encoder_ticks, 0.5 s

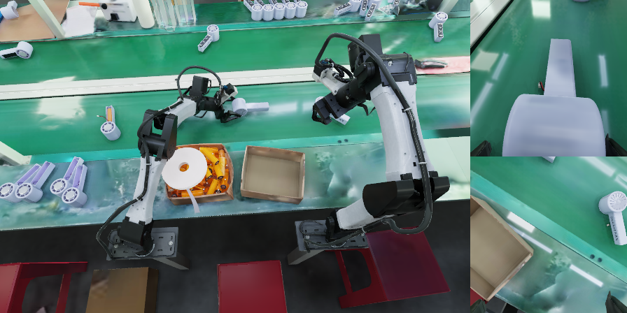R joints 3 86 104 -87 -9 -29, 303 -270 300, 35 17 -92, 55 -84 5, 92. L joints -18 154 119 -11 51 39, 545 -12 20, 16 -87 -46, -98 -18 0, 87. Camera -151 3 899, 46 0 -89, -4 -100 -2
2077,3032,3235,1060,1950,1714,92,1838,3805,3403,1922,2633,2492,87

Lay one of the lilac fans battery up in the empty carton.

2077,3032,3235,1060,1950,1714,92,1828,3807,3407,1928,2622,2496,88
